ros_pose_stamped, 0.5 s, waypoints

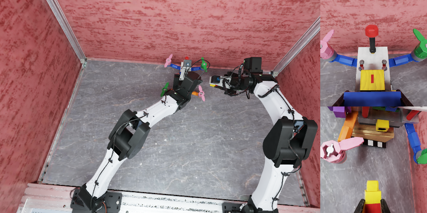R 542 -191 121, 42 54 -73, 89 -7 46, 19. L 576 -30 133, 92 -6 -40, -5 -100 2, 56. Camera 25 54 827, 47 3 -88, 8 -100 1
right_pose: {position: {x: 0.5421, y: -0.1910, z: 0.1213}, orientation: {x: -0.631, y: -0.682, z: -0.368, w: 0.034}}
right_gripper: {position: 0.0189}
left_pose: {position: {x: 0.5758, y: -0.0300, z: 0.1330}, orientation: {x: 0.836, y: -0.018, z: 0.548, w: 0.022}}
left_gripper: {position: 0.0560}

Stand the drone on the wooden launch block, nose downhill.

right_gripper: {position: 0.0172}
left_pose: {position: {x: 0.5757, y: -0.0303, z: 0.1240}, orientation: {x: 0.841, y: -0.022, z: 0.541, w: 0.019}}
left_gripper: {position: 0.0436}
